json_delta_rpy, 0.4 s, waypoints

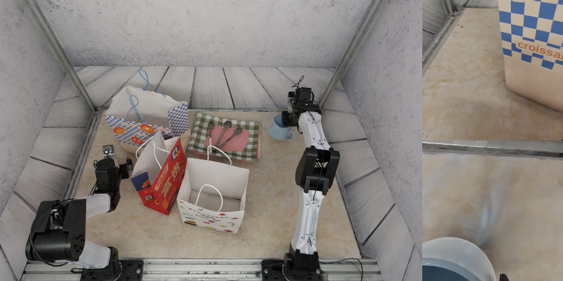R 598 -387 107, 52 -9 -85, 0 -99 11, 12. L 386 358 98, 86 24 -45, 23 -97 -9, 92. Camera -102 -17 959, 57 -1 -82, 0 -100 1

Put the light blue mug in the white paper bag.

{"right": {"position": {"x": -29.2, "y": 18.9, "z": 94.6}, "rotation": {"roll": -0.1, "pitch": -9.4, "yaw": 5.7}, "grip": 0.00}, "left": {"position": {"x": 0.0, "y": 0.0, "z": 0.1}}}
